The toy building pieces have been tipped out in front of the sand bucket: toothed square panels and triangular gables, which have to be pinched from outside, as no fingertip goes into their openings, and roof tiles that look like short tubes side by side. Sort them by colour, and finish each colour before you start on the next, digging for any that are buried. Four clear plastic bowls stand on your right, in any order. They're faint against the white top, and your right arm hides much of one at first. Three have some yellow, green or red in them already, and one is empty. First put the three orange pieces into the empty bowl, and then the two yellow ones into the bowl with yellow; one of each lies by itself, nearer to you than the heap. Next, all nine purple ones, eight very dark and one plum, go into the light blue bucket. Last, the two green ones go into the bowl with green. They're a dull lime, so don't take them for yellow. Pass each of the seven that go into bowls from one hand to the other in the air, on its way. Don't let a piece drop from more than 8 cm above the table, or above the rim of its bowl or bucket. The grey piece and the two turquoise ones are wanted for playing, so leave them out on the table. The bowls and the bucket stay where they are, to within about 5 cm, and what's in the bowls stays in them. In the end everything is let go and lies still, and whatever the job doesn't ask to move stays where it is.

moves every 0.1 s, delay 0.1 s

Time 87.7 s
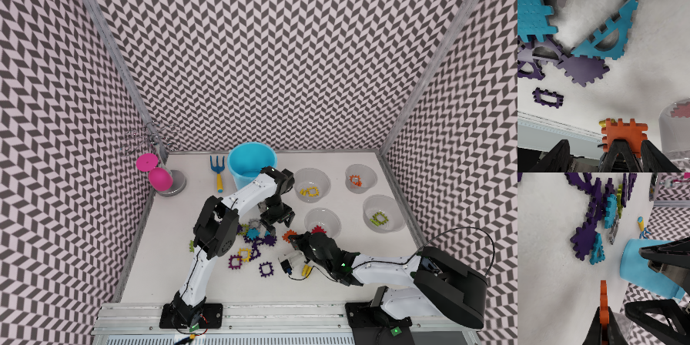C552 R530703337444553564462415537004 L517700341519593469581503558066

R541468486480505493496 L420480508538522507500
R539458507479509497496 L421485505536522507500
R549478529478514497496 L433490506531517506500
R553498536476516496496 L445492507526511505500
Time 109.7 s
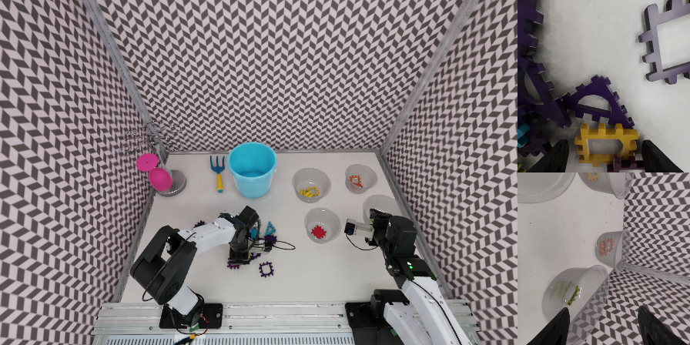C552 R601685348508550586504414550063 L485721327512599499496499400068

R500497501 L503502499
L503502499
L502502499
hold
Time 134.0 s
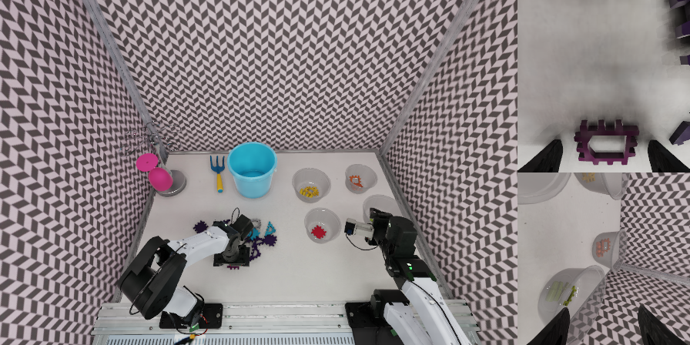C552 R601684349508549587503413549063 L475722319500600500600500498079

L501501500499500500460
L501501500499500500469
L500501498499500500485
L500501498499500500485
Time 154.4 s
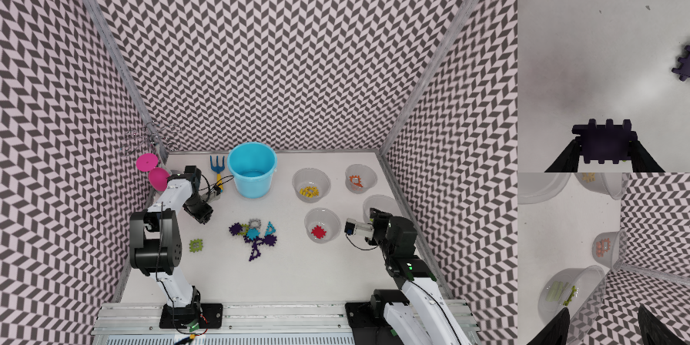C552 R601684349508549587503413549063 L445703361506600506579499438048

L538411529520476488490
L538412529520476489490
L543421537519479489490
L548430545518481490490
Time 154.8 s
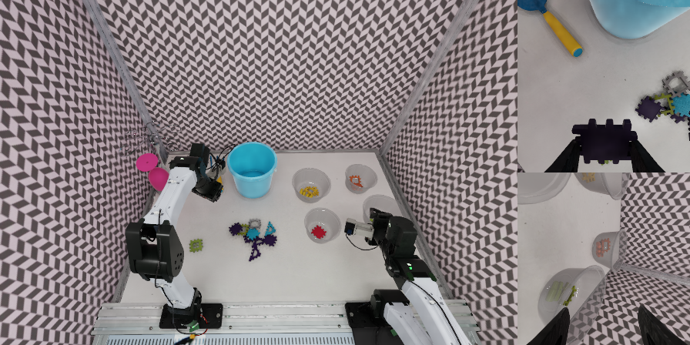C552 R601684349508549587503413549063 L458679372512595528589502455048

L552453554514485492490
L554473560510488494490
L552490564510491495490
L549495566513493495490
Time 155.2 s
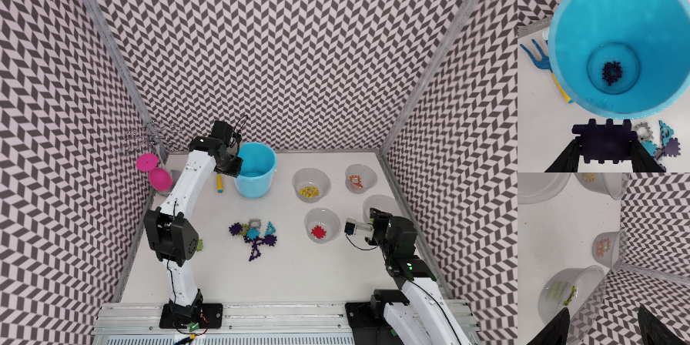C552 R601684349508549587503413549063 L479666391518589542593499463048

L533510554513495496490
L520520546513497496490
L505526528507497499490
L500529517503498501490
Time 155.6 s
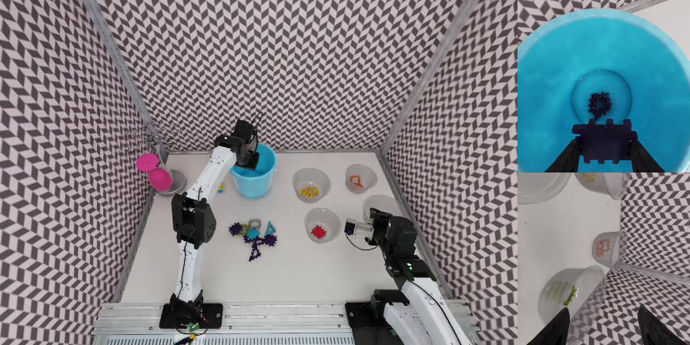C552 R601684349508549587503413549063 L491677404520587546593498464048

L497515512503498501490
L496502509504498500490
L496489510506498500490
L496484510507498500490
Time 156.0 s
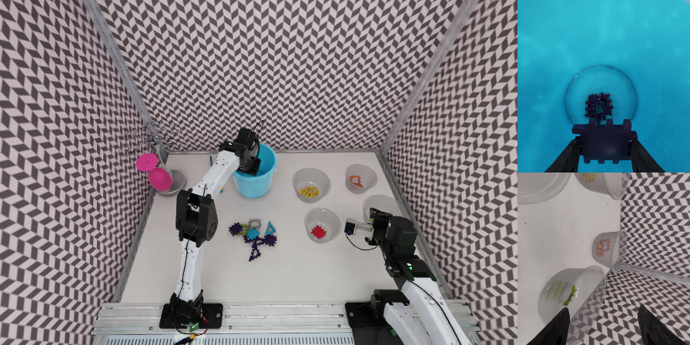C552 R601684349508549587503413549063 L492686405519588543593498464048

L495485508506498500514
L495485507505498500514
L491475493501497500516
L487465479496496501505
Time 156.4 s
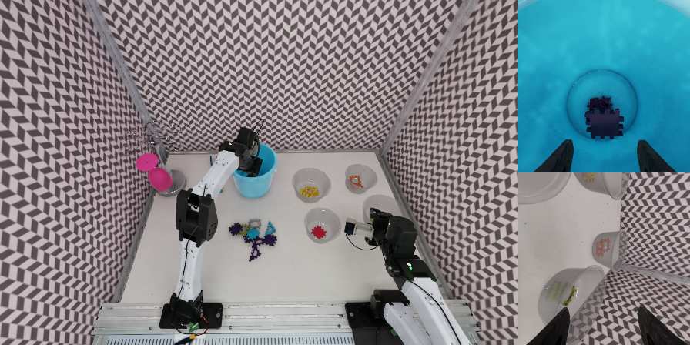C552 R601684349508549587503413549063 L492686406518587545594498465061

L484450461493490498507
L482436447492485494505
L482447429489478491500
L483462419486473488500
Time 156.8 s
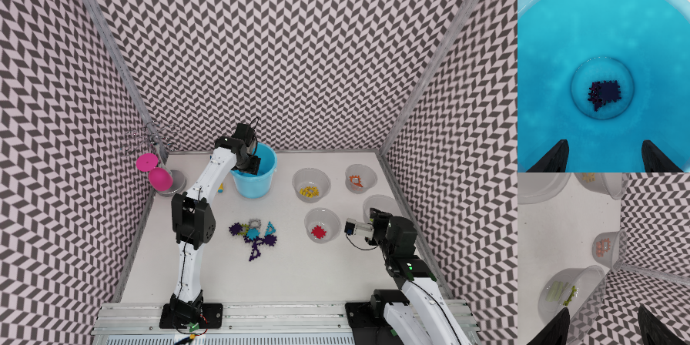C552 R601684349508549587503413549063 L488676398516590540596494474068

L484490412480469488500
L489510413475467488500
L495533424473464489500
L498547434471462490500
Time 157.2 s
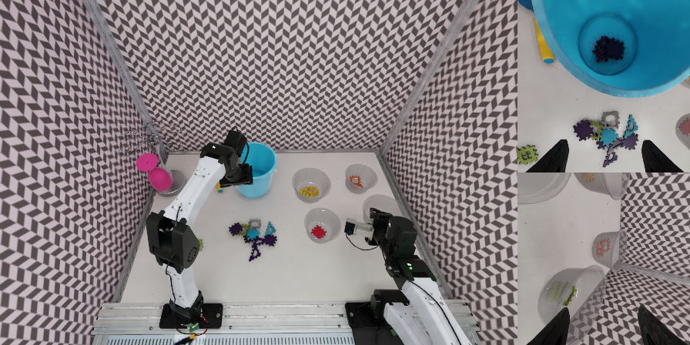C552 R601684349508549587503413549063 L483672374514594530598483506068

L500558443471461492500
L501562450472462493500
L500553456476471496500
L497543461480480499500
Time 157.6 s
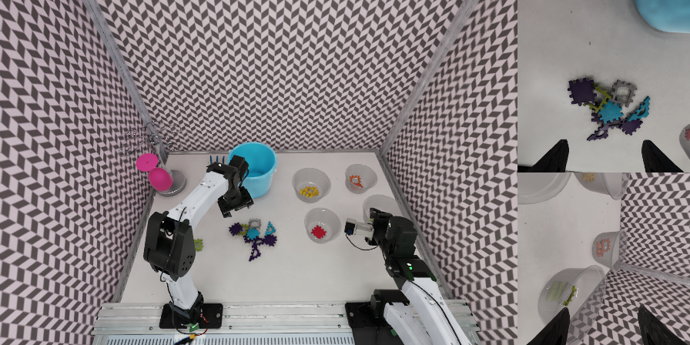C552 R601684349508549587503413549063 L481693356512599504589488545068

L499523475488488499500
L500511485492494499500
L502502491495497499500
L501501492496499499500
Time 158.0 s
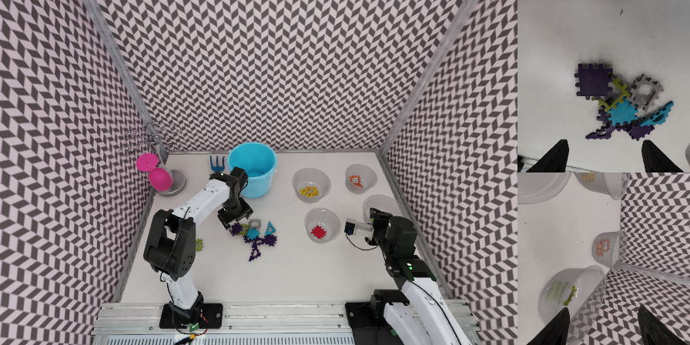C552 R601684349508549587503413549063 L481701350513599496582492557068

L501501491496499500500
L500501491495499500500
L499501491496500500500
L498501492496500500500
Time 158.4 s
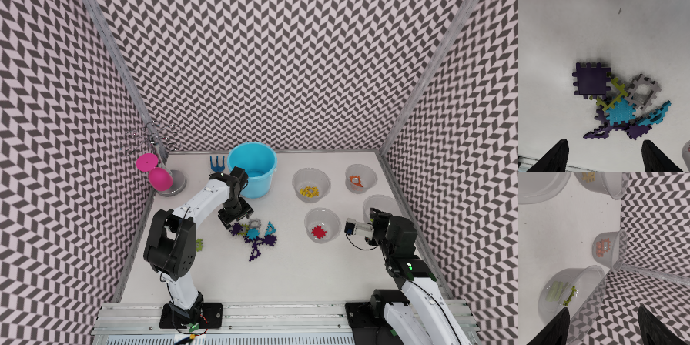C552 R601684349508549587503413549063 L481701350514599495581491558068

L498501493497500501500
L499501495
L499501497
hold
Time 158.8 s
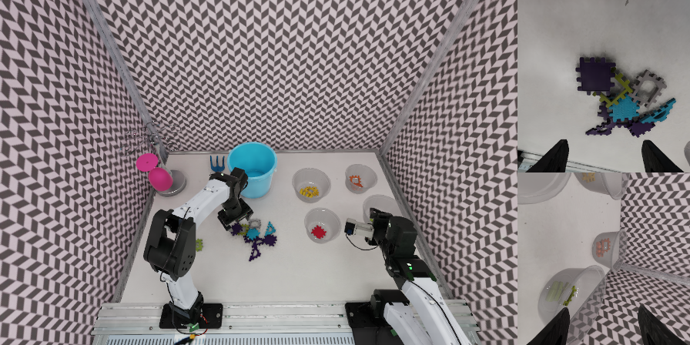C552 R601684349508549587503413549063 L481701348514599493581493558068

hold
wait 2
L498507507501503497500
L497513515502505494500
L491526521502505492500
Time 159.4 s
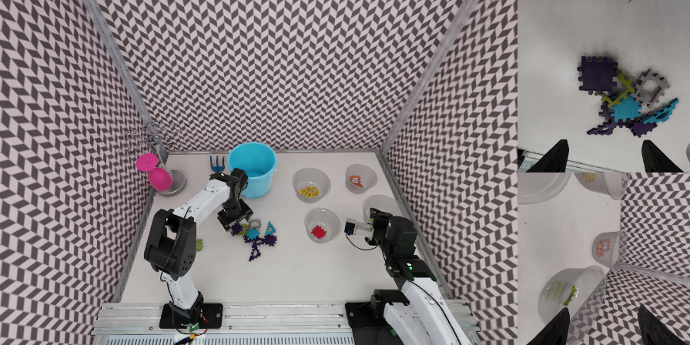C552 R601684349508549587503413549063 L481702348514599491581494558068

L486534526502503492500
L485534519500501495500
L489530511499501497500
L496516507501502497500
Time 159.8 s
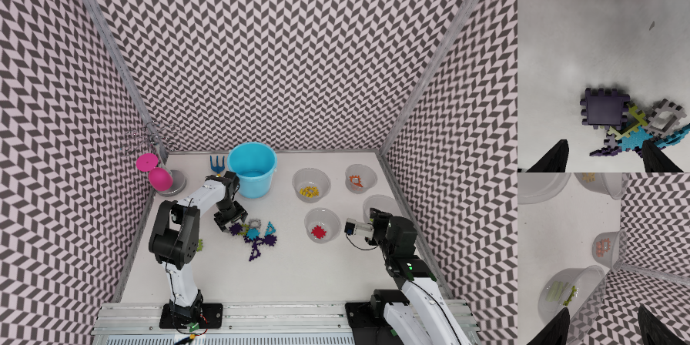C552 R601684349508549587503413549063 L476713351518598487581493559068

L499506507503502497500
L501500508504502498500
L500499508504502498500
L502504508504501498500
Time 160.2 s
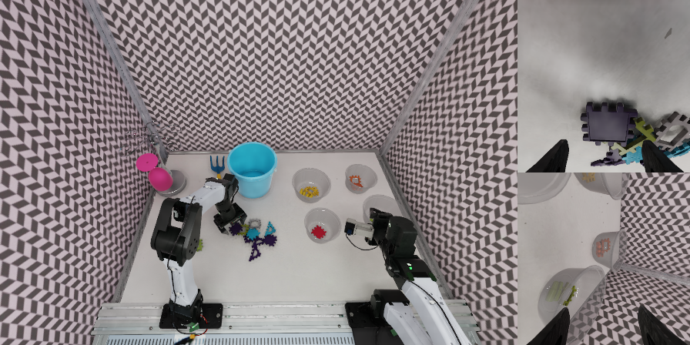C552 R601684349508549587503413549063 L475716351518597486581493558068

L503509510505501498500
L503513505503501498500
L503516501501501499500
L502512500
